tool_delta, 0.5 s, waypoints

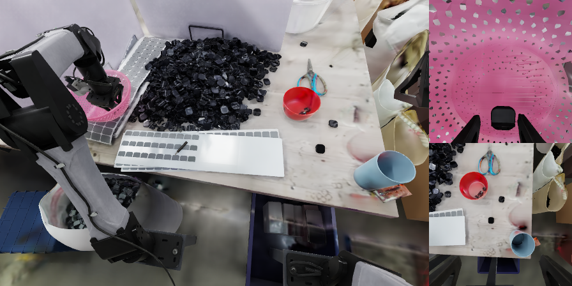R 313 243 189, 8 88 47, 99 -1 -15, 92. L -387 499 402, -16 99 0, 16 3 99, 44. Camera 553, -7 90 44, 100 8 0

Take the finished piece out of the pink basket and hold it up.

L500503504498501500501
